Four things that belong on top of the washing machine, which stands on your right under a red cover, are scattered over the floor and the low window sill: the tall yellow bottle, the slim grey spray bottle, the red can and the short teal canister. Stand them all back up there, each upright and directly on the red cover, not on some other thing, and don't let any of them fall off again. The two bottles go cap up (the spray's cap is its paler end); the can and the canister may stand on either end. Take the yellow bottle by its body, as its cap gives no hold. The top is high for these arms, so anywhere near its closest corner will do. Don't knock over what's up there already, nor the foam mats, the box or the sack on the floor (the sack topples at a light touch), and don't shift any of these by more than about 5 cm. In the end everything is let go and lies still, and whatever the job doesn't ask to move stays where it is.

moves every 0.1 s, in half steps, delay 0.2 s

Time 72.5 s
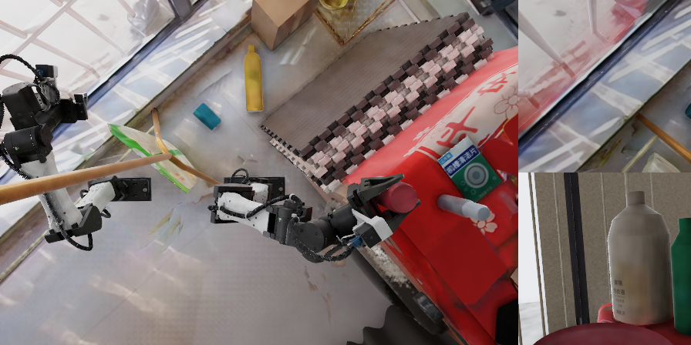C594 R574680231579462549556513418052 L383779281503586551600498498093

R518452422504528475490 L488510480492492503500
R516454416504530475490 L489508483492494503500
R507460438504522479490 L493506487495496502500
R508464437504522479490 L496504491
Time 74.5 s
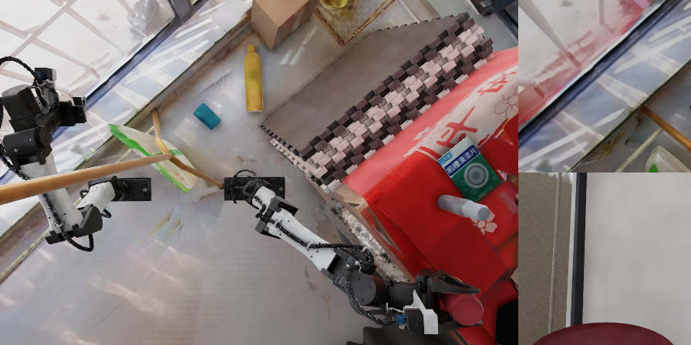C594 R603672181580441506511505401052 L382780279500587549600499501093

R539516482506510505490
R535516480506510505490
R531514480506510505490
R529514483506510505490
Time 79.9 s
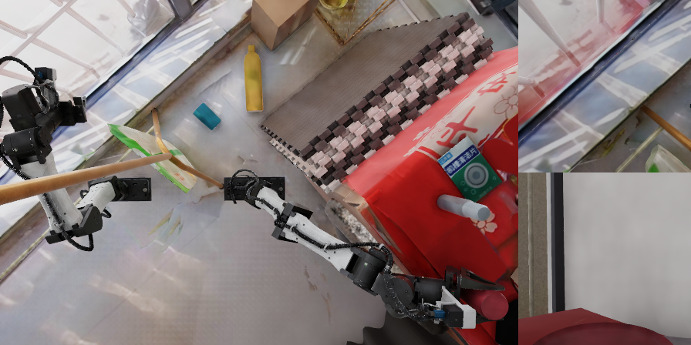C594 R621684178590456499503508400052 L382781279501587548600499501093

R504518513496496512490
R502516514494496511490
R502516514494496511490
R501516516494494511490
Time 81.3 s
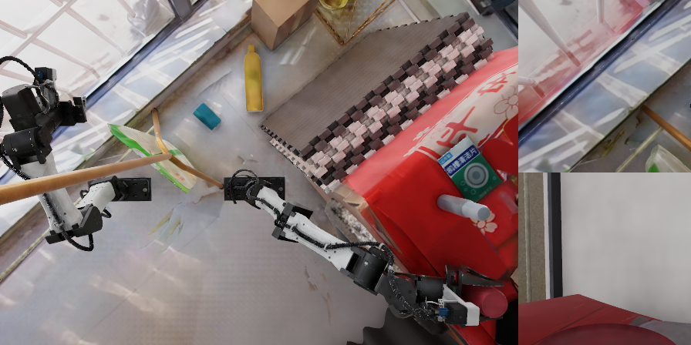C594 R623687178592461498501507400074 L382781279501587548600499501093

hold
hold
R495494504
R493492505
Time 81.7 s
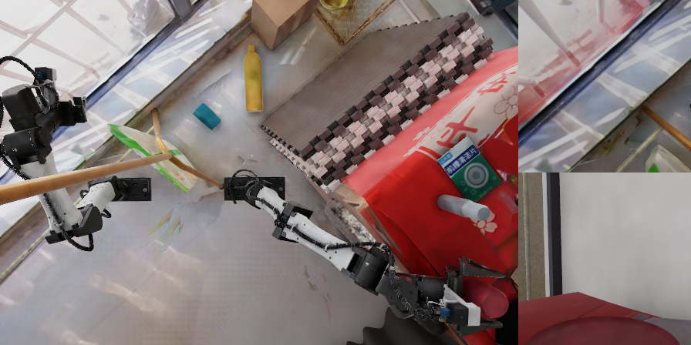C594 R624689178592462498501508400094 L382781279501587548600499501093

R486490506
R481488506
R477486506
R469482507
R469482507497498496500
R469482507
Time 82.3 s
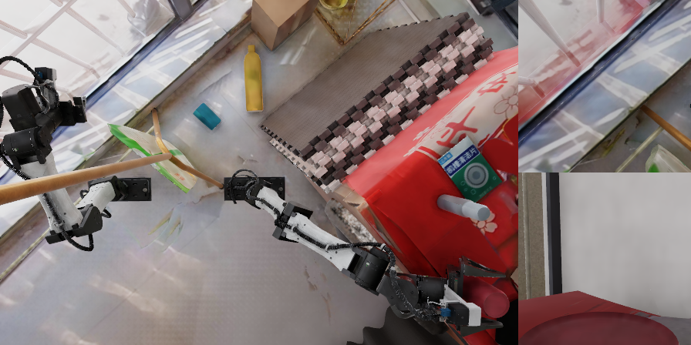C594 R624689178592462498501508400094 L382781279500587548600499501093

R473482509
R474480507
R476480508
R476480508
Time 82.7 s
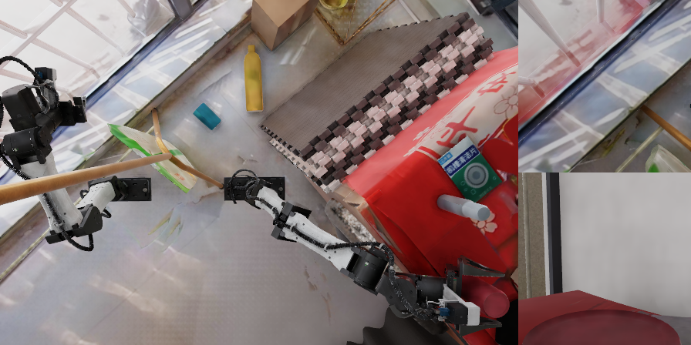C594 R623689178593462498501508400094 L382781279500587548600499501093

R474480507
R474480507
R474480507
R476480508
R476480508
R474480507
R474480507
R474480507
R476480508
R476480508
R474480507
R474480507
R476480508
R476480508
R474480507
R476480508
R476480508
R474480507
R474480507
R476480508
R462476508498498495500
R449472507497498492500
R437466508498498490500
R427458505497500487500
R409446507497498485500
R397446507497498485500
R415456508497498487500
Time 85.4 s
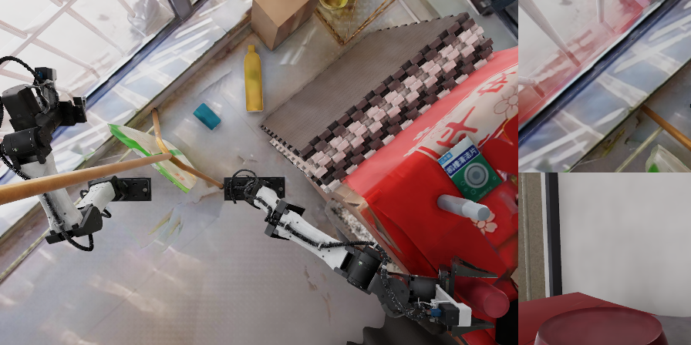C594 R618687178592461497501509400094 L382781279500587548600499501093

R418460527494494490500
R421464545490490493500
R417472552490490497500
R431476541493492496500
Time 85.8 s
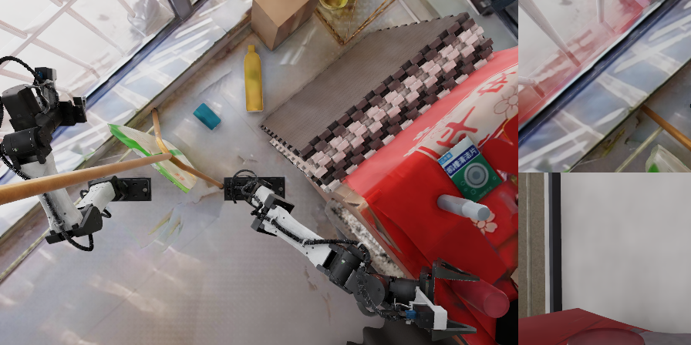C594 R608682178590456497500508400094 L382781279500587548600499501093

R436480555489490499500
R445490564488488505500
R449500573486488509500
R463508558488490510500
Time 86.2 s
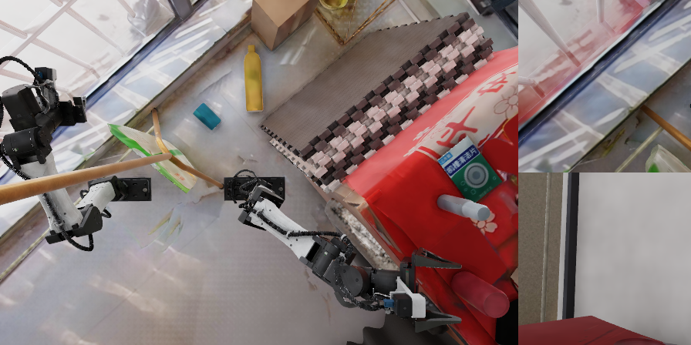C594 R596677186588452503505502400094 L382781279500587548600499501093

R465516567486488513500
R469522572485488517500
R471530582483486520500
R478528565486490518500
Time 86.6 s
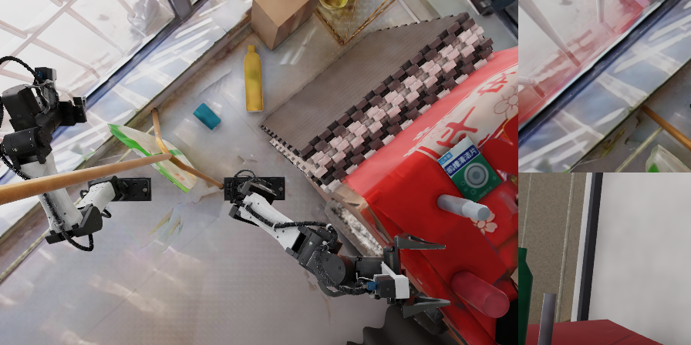C594 R589674195587452510509496400094 L382781279500587548600499501093

R469528565484490514500
R461528572482490513500
R456532585479486514500
R467530564482490513500
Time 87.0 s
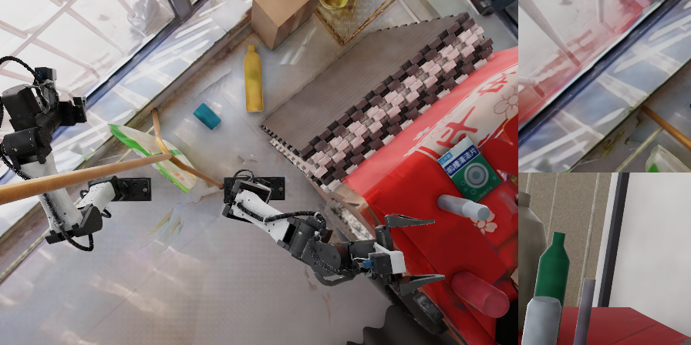C594 R586677206589458519516490402094 L382781279500587548600499501093

R471538555481492515500
R476546555481494515500
R471552568480490517500
R472544549484494514500
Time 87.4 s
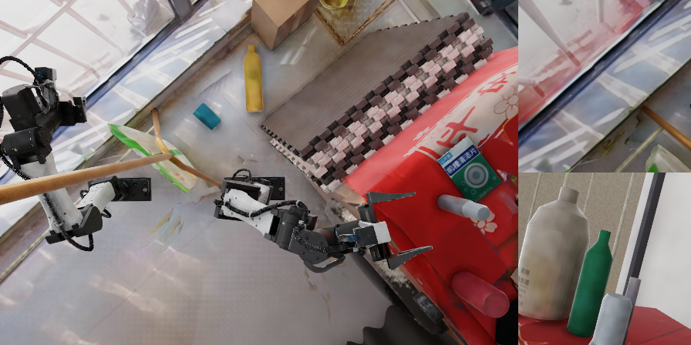C594 R579679218587462530525481405094 L382781279500587548600499501093

R473546540483496511500
R476556542480496512500
R475568557479492514500
R482552540483496511500
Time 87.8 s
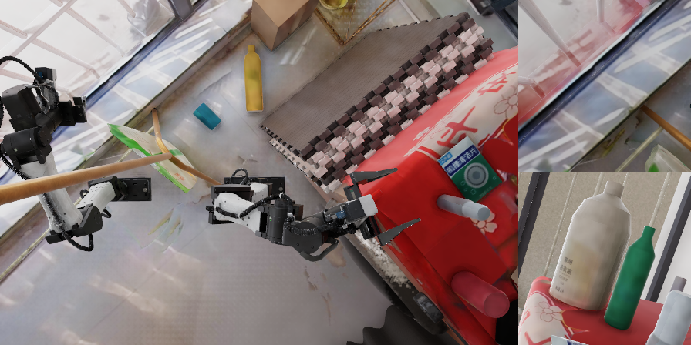C594 R573685231585469543535473410094 L382781279500587548600499501093

R479554532481498510500
R479560532479498510500
R473574547476490512500
R479558532479496510500
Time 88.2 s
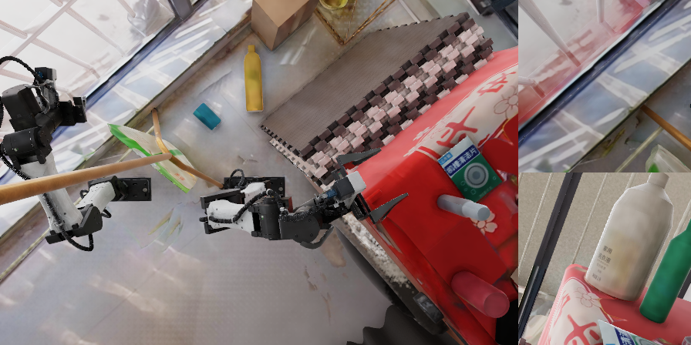C594 R569691239582474551542468415094 L382781279500587548600499501093

R480558526480498508500
R482568527478496507500
R479582536478492509500
R484562523481496506500
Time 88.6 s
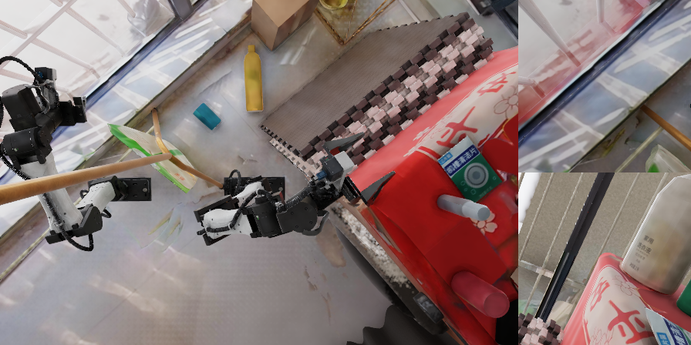C594 R564699248578482560551462422094 L382781279500587548600499501093

R484560521482496504500
R485566519482496504500
R481580528479490505500
R484556519485494503500
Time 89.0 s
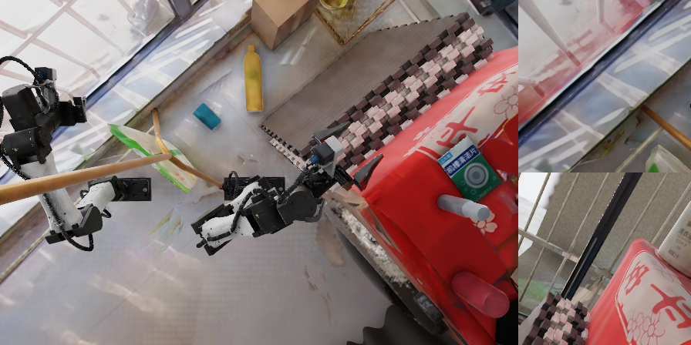C594 R561712255573492567559457431094 L382781279500587548600499501093

R485552517487494500500
R484558519487492500500
R480572526484490501500
R485544517489494499500
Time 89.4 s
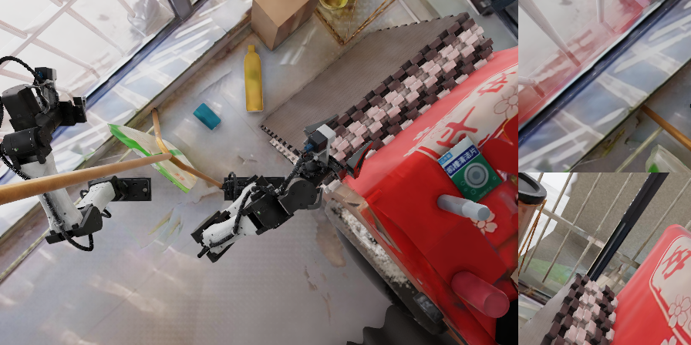C594 R558724260569502573565454440094 L382781279500587548600499501093

R485538517490494497500
R485544517491492495500
R481562524489490499500
R486542518493492496500
